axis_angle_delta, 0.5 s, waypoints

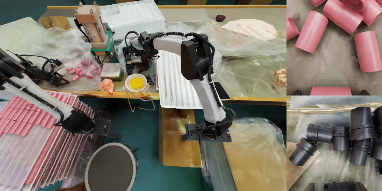R 393 76 17, -4 49 -87, 98 19 6, 47. L 287 562 20, 40 -29 -87, -57 -82 1, 67. Camera -86 1 555, 46 5 -89, 5 -100 -3

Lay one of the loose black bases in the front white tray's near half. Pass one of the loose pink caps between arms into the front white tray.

right gripper: 4.0
left position: 0.1 0.0 -0.2; rotation: 0.21 -0.86 0.47 0.6; gripper: 6.1
